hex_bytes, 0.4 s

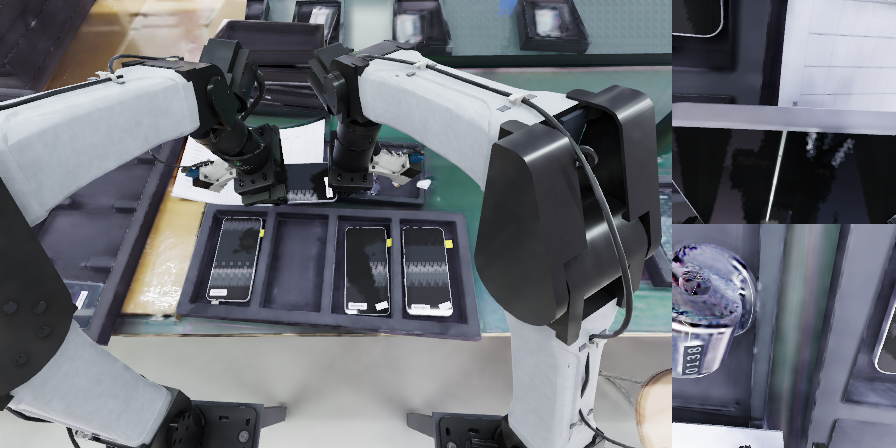R 2 471 337, -13 99 10, 1 10 -99, 28. L -111 449 334, 28 94 21, -13 -18 98, 76. Camera 551, -2 88 48, 100 3 0

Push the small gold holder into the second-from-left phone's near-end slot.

7E781580D7EC7FF800FFF7E882F7FB7CA7F28115A4
